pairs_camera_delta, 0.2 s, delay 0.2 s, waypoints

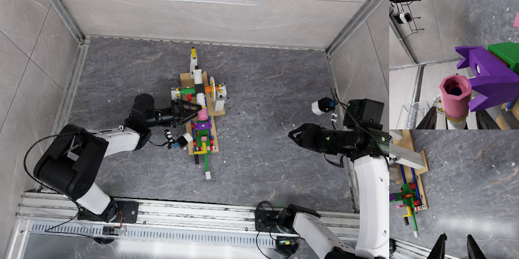R 310 20 670, -35 -8 93, 90 26 36, 27. L 7 -64 749, 96 -18 23, -17 28 94, 45. Camera 829, 1 -34 -94

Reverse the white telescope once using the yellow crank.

R: position x=-1 y=+0 z=+0 rotation rx=+0.1 ry=+0.3 rz=-0.1 grip=+1 | L: position x=+14 y=-6 z=+2 rotation rx=+0.4 ry=+0.0 rz=-0.5 grip=+1
